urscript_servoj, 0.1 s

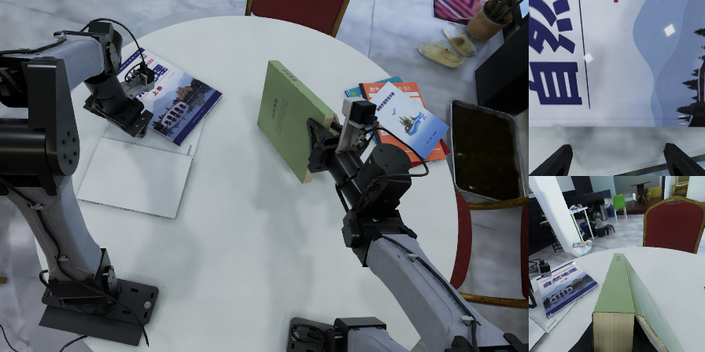R joints 13 72 30 30 -18 7, 368 -88 204, 83 52 -20, 49 -85 -19, 22. L joints 14 115 79 -50 4 32, 367 321 23, 7 -3 -100, -32 -95 1, 85. Camera -6 21 717, 42 -5 -90, 19 -97 15
servoj([0.2338, 1.2596, 0.5309, 0.5270, -0.3212, 0.1175]) # right
rq_move(194) # right
servoj([0.2494, 1.9988, 1.3764, -0.8785, 0.0617, 0.5660]) # left
rq_move(18) # left

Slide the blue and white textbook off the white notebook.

servoj([0.2335, 1.2604, 0.5316, 0.5219, -0.3340, 0.1160]) # right
rq_move(206) # right
rq_move(16) # left
